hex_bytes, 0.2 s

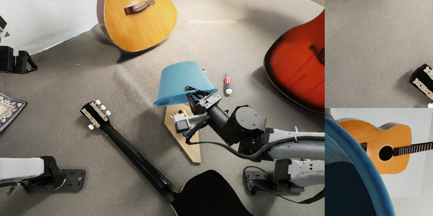R 80 440 309, -62 -6 78, 5 -100 -4, 7. L -438 395 365, -1 88 48, 100 2 -2, 92. Camera 707, 0 87 49, 100 0 0

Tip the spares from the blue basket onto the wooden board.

7FE7FD80A8067FD804FFF800800800800800800000
